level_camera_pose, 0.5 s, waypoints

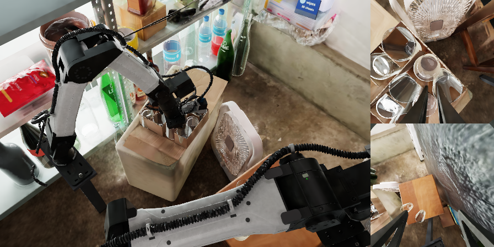R 274 550 174, 52 83 19, 33 1 -94, 94. L -9 886 591, 31 95 6, 22 -1 -97, 17. Camera 960, 0 83 56, 100 0 0
R569638293552583519533501406094 L498722398531595506522499403017

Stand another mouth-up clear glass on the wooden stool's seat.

R568638294552584519533501406094 L498723398532595507522500402018
